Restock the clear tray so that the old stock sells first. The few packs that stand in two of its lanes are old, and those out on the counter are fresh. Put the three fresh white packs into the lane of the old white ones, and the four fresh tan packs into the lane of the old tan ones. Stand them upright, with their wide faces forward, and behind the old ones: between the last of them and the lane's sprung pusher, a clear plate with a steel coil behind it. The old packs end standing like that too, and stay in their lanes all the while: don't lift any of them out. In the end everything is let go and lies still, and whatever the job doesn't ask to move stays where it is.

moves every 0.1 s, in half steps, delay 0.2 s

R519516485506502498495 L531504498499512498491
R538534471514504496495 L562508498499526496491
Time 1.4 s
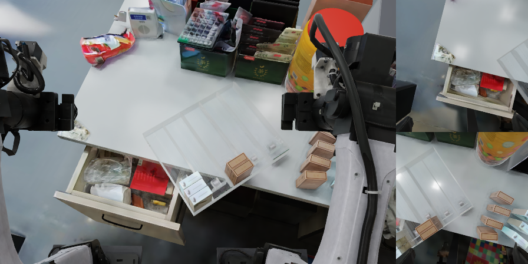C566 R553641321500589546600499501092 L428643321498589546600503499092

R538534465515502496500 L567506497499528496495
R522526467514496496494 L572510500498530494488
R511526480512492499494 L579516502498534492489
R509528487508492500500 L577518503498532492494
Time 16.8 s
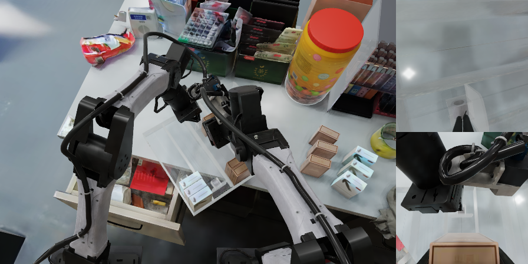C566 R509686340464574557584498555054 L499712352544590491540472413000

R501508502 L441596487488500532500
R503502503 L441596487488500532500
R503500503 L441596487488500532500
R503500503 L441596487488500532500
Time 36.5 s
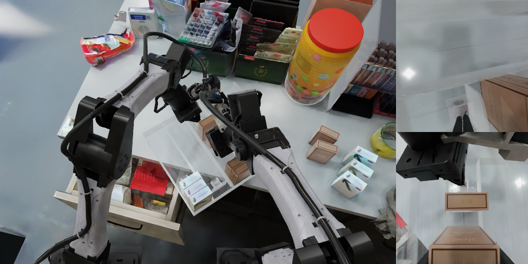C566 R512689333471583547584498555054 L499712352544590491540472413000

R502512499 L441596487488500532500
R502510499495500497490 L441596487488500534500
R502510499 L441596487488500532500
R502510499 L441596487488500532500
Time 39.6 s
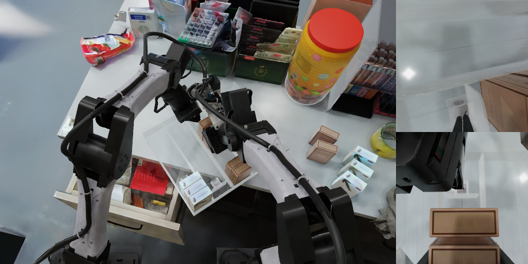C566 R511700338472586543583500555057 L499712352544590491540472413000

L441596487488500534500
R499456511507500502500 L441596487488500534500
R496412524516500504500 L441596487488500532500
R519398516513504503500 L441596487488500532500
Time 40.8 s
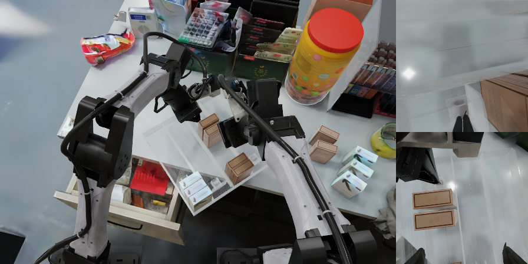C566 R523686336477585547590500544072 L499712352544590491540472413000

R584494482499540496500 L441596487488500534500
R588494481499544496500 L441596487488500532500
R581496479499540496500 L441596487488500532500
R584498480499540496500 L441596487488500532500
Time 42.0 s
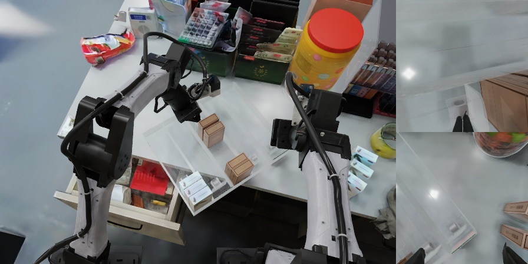C566 R558685331504586551600500491072 L499712352544590491540472413000

R591484499504532493500 L441596487488500532500
R587496494503526495500 L441596487488500532500
R584504488499522496500 L441596487488500534500
R564504492499516496500 L441596487488500534500
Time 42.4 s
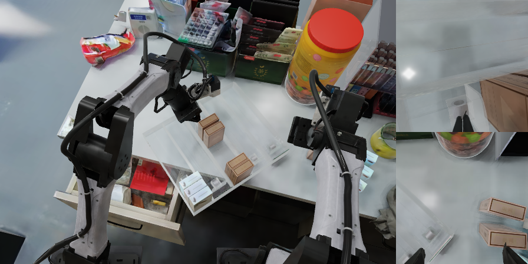C566 R571685331513585550597500474072 L499712352544590491540472413000

R544508495499506496500 L441596487488500532500
R532510496 L441596487488500532500
R525516493498500499500 L441596487488500532500
R516522490 L441596487488500534500
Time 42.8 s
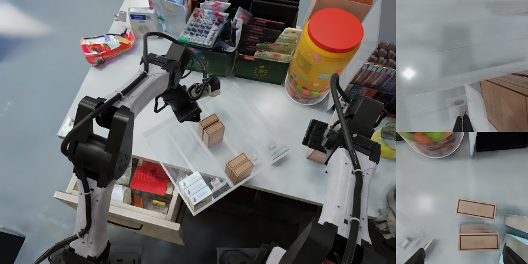C566 R580688329518586548594499466072 L499712352544590491540472413000

R511526487494498502500 L441596487488500532500
R509526487494498502500 L441596487488500532500
R509524487 L441596487488500532500
R509524487 L441596487488500534500
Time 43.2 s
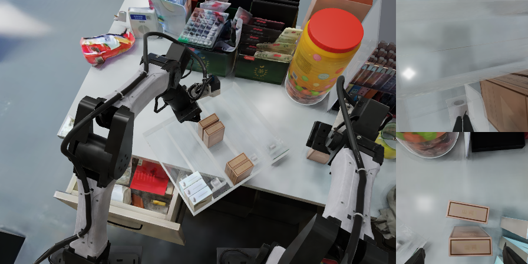C566 R583690329518586548594499467072 L499712352544590491540472413000

R509522487494500502500 L441596487488500532500
R507518488 L441596487488500532500
R506512490 L441596487488500534500
R504508493 L441596487488500534500
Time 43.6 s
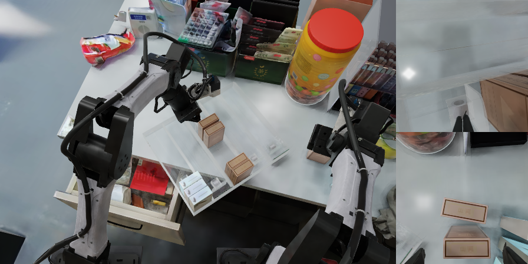C566 R584692328517586547595499468072 L499712352544590491540472413000

R504508493 L441596487488500532500
R504508493 L441596487488500532500
R504508493 L441596487488500534500
R504508493 L441596487488500534500
R504506493 L441596487488500532500
R502504493 L441596487488500532500
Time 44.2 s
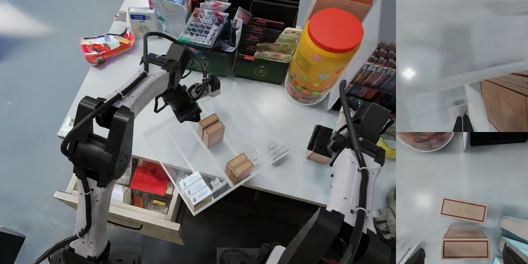C566 R584693328517587547595499468072 L499712352544590491540472413000

R501504496 L441596487488500532500
R499504496 L441596487488500534500
R499504496 L441596487488500534500
R499502496 L441596487488500532500
L441596487488500532500
L441596487488500532500
L441596487488500532500
L441596487488500534500
L441598487488500534500
L441596487488500532500
R499512498 L441596487488500532500
R499524498497500503500 L441596487488500532500
R500520500 L441596487488500534500
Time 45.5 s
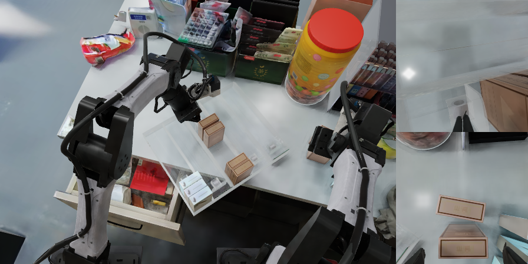C566 R584694327517587546595499468072 L499712352544590491540472413000

R501520502 L441596487488500532500
R501516504498500501500 L441596487488500532500
R501518502 L441596487488500532500
R501514504 L441596487488500532500
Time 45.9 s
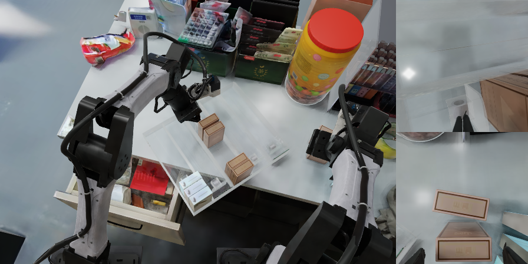C566 R584697326516588544595499467072 L499712352544590491540472413000

R501512504 L441596487488500532500
R501512504500500500500 L441596487488500534500
R501516502 L441596487488500534500
R501516504498500501500 L441596487488500532500
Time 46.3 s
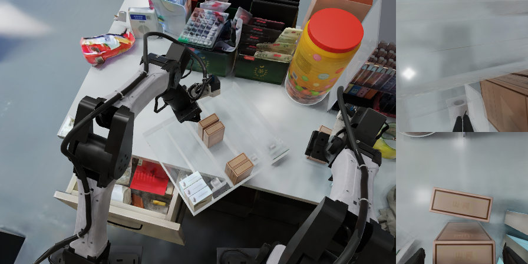C566 R584700326515589543595500467072 L499712352544590491540472413000

R501510504 L441596487488500532500
R503504503 L441596487488500532500
R503500505 L441596487488500532500
R503500505 L441596487488500532500
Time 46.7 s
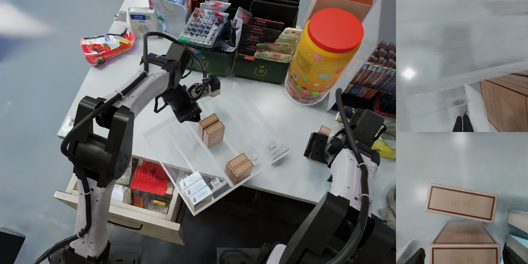C566 R584702326514590541595500467072 L499712352544590491540472413000

R503500505 L441596487488500534500
R503500505 L441596487488500534500
R501500504 L441596487488500532500
R501500504 L441596487488500532500
R501500504 L441596487488500532500
L441596487488500534500
L441596487488500534500
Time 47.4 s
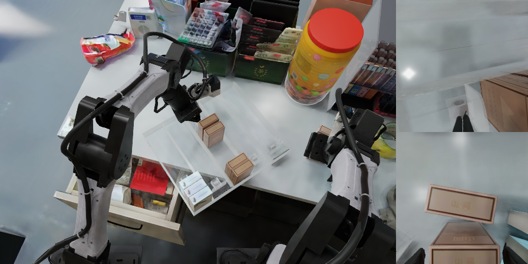C566 R584702326514590542595500467072 L499712352544590491540472413000

R501498504 L441596487488500532500
R501498504 L441596487488500532500
L441596487488500534500
L441596487488500534500
L441596487488500532500
L441596487488500532500
L441596487488500534500
R501500502500500500469 L441596487488500532500
R502500501500500500469 L441596487488500532500
R502498501500500500485 L441596487488500534500
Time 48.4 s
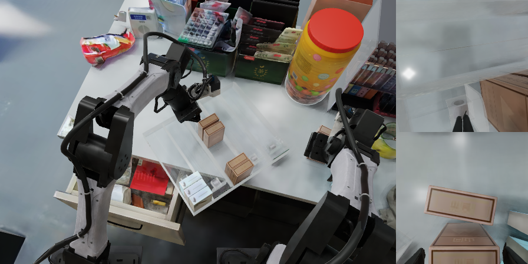C566 R584702326514590542595500467065 L499712352544590491540472413000

R501498502500500500488 L441596487488500534500
R501498502500500500488 L441596487488500532500
R501498502500500500488 L441596487488500532500
R512454507507502496490 L441596487488500532500
R522412513514504490490 L441596487488500534500
R517370510514502490490 L441596487488500534500
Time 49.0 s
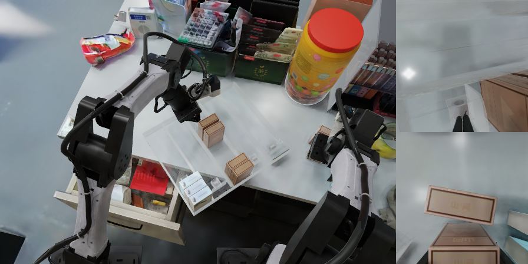C566 R584702326514590542595500467054 L499712352544590491540472413000

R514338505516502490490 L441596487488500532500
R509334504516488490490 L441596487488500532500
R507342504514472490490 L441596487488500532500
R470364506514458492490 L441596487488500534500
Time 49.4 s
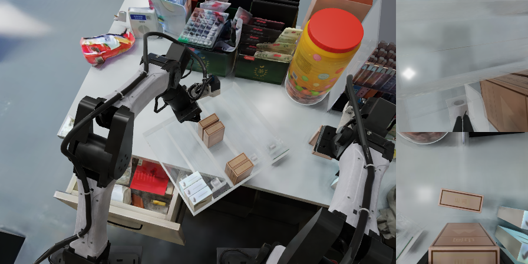C566 R584684325515590542595500468054 L499712352544590491540472413000

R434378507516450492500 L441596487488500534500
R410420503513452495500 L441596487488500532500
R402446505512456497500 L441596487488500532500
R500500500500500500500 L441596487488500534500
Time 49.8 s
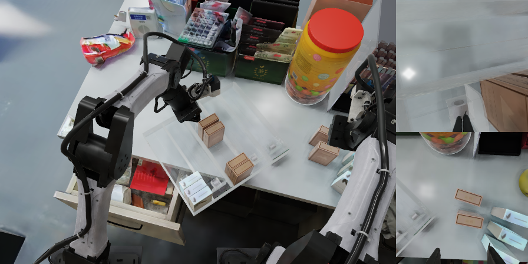C566 R579670324508589545599499484042 L499712352544590491540472413000

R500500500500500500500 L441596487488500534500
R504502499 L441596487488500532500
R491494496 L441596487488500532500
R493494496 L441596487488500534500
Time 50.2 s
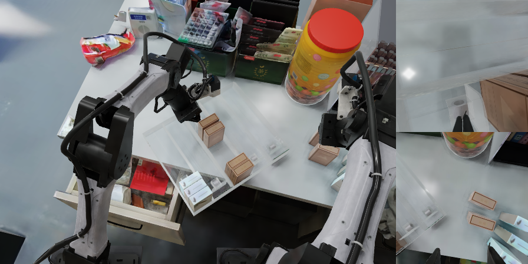C566 R574668325505588547600498492042 L499712352544590491540472413000

R522500496501506498531 L441596487488500534500
R548508496503512497531 L441596487488500532500
R555536496503524497515 L441596487488500532500
R546566492502534499500 L441596487488500534500
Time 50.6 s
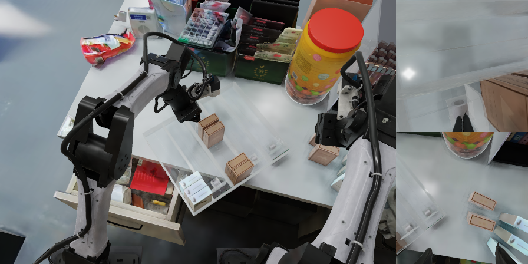C566 R576667325506588547600498491065 L499712352544590491540472413000

R524562488499530502500 L441596487488500534500
R519558485501536502500 L441596487488500532500
R520550491508540500500 L441596487488500532500
R513538488506534500500 L441596487488500534500
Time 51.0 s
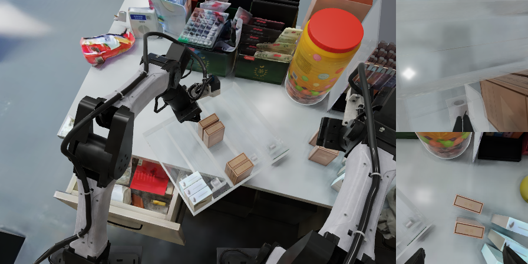C566 R582677326513586548598497479072 L499712352544590491540472413000

R505530486502524501500 L441596487488500532500
R502520493502516499500 L441596487488500532500
R498522494500510500500 L441596487488500534500
R497520497499506502500 L441596487488500534500
